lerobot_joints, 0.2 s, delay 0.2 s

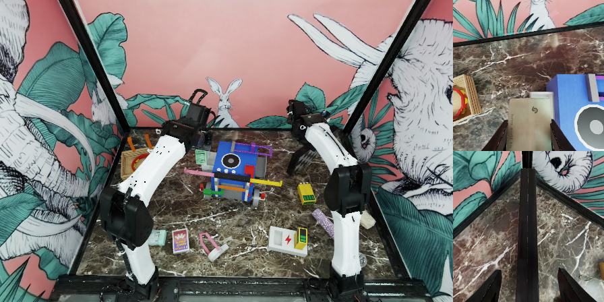R joints 13 127 122 -61 39 55, 524 -302 175, 42 -56 -72, -78 -62 2, 59. L joints -26 103 102 -50 -11 -11, 453 148 244, 63 -6 -77, -14 -99 -3, 39. Camera -122 55 888, 63 0 -77, 0 -100 1
{"right_j1.pos": 13.0, "right_j2.pos": 127.5, "right_j3.pos": 121.6, "right_j4.pos": -60.6, "right_j5.pos": 39.0, "right_j6.pos": 54.7, "right_grip.pos": 62, "left_j1.pos": -26.4, "left_j2.pos": 102.9, "left_j3.pos": 101.8, "left_j4.pos": -49.9, "left_j5.pos": -11.2, "left_j6.pos": -10.5, "left_grip.pos": 42}

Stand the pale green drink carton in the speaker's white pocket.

{"right_j1.pos": 13.0, "right_j2.pos": 127.5, "right_j3.pos": 121.6, "right_j4.pos": -60.6, "right_j5.pos": 39.0, "right_j6.pos": 54.7, "right_grip.pos": 63, "left_j1.pos": -27.6, "left_j2.pos": 102.5, "left_j3.pos": 100.3, "left_j4.pos": -44.0, "left_j5.pos": -11.0, "left_j6.pos": -10.5, "left_grip.pos": 31}
